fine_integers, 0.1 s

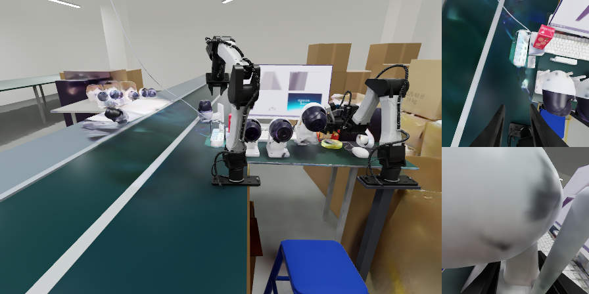R 324 -95 154, 6 100 -1, 96 -5 27, 56. L 259 400 320, 52 10 -85, 15 -99 -2, 38. Camera -857 344 489, 93 3 -37, 3 -100 0
32429,-9530,15369,-11251,-13958,-14361,5551,25928,39966,32021,-29581,-2215,-8362,3805

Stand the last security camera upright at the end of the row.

31289,-9744,8895,-12451,-12927,-12662,1660,26084,40067,32132,-29537,-2352,-8411,3784
